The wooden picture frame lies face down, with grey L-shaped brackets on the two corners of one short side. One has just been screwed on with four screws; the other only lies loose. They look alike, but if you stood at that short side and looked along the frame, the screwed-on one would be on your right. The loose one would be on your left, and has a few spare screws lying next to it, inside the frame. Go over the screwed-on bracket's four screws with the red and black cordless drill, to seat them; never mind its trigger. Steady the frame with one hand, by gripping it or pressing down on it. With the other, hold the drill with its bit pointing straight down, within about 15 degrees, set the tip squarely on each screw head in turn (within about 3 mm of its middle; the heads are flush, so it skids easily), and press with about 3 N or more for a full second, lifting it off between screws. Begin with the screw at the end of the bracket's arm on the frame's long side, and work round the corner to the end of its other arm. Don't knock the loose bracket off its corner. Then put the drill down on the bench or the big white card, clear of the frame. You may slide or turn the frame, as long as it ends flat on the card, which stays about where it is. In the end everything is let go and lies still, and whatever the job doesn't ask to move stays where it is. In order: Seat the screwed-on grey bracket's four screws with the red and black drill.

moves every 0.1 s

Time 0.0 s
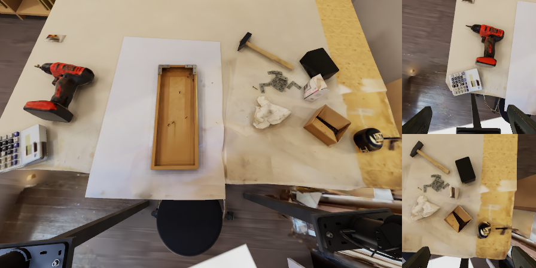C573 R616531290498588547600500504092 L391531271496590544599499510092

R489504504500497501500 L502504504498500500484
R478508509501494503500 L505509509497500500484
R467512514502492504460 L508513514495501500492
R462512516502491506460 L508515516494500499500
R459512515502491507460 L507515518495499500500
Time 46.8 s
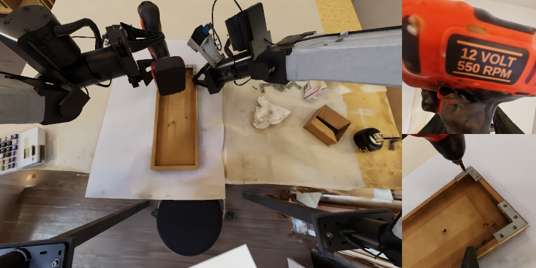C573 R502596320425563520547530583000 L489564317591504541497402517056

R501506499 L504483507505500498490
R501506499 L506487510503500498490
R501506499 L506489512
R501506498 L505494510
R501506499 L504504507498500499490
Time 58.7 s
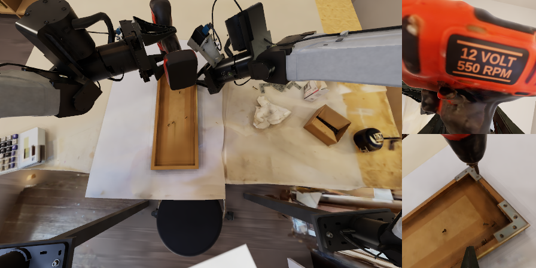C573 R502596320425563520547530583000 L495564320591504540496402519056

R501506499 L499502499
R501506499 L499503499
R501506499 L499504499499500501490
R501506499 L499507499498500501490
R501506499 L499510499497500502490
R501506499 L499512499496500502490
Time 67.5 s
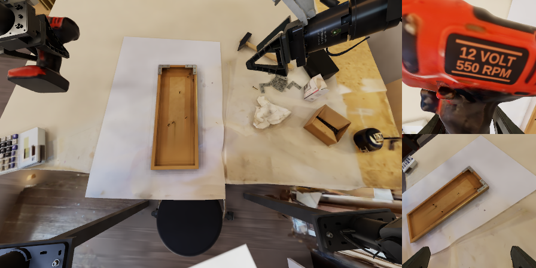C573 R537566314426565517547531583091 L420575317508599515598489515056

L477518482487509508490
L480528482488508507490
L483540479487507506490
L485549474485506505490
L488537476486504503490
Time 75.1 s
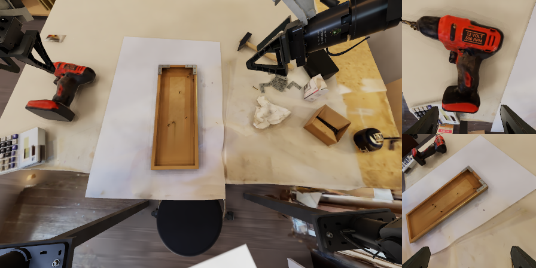C573 R537566314426565518547531582091 L412575308500600498600500505076

hold
hold
hold
hold
hold
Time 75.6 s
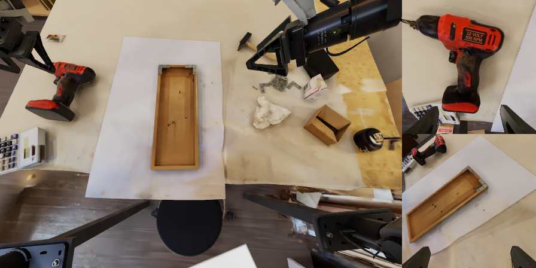C573 R537566314426565518547531582091 L412575308500600498600500505076

done
